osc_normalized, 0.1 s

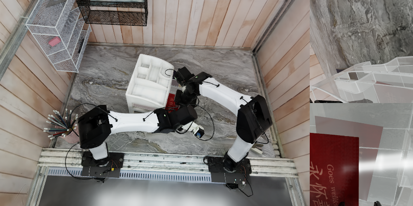R 264 -63 94, 2 22 -97, -21 -95 -22, 28. L 204 -94 124, 56 -47 -69, -52 45 -73, 0. Camera -166 42 934, 47 2 -88, 4 -100 0

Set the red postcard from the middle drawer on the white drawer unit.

[-0.003, 0.001, -0.011, 0.000, 0.000, 0.000, 0.39, -0.002, -0.002, -0.002, 0.000, 0.000, 0.000, 1.00]
